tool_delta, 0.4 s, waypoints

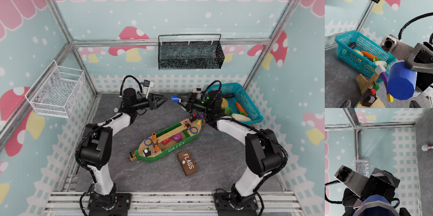R 86 607 554, -88 6 48, 4 100 -5, 42. L 3 612 563, 94 2 34, 30 -52 -80, 54. Camera 886, 0 78 63, 100 0 0

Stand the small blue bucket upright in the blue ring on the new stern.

R497515469457509456458 L507434475534504449501
